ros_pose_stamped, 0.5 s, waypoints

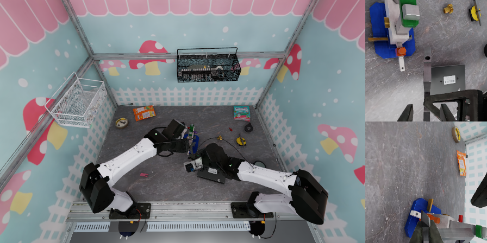R 232 -6 136, 47 69 -55, 64 17 75, 8. L 256 22 189, 29 -51 -81, -29 -86 43, 31. Camera -125 46 876, 63 -1 -78, -1 -100 0
right_pose: {position: {x: 0.2315, y: -0.0060, z: 0.1363}, orientation: {x: 0.440, y: 0.763, z: 0.472, w: 0.035}}
right_gripper: {position: 0.0079}
left_pose: {position: {x: 0.2558, y: 0.0219, z: 0.1892}, orientation: {x: 0.946, y: -0.107, z: 0.181, w: 0.247}}
left_gripper: {position: 0.0307}

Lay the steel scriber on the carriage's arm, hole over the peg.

right_pose: {position: {x: 0.2319, y: -0.0048, z: 0.1410}, orientation: {x: 0.440, y: 0.759, z: 0.478, w: 0.035}}
right_gripper: {position: 0.0000}
left_pose: {position: {x: 0.2555, y: 0.0222, z: 0.1887}, orientation: {x: 0.946, y: -0.107, z: 0.181, w: 0.249}}
left_gripper: {position: 0.0311}
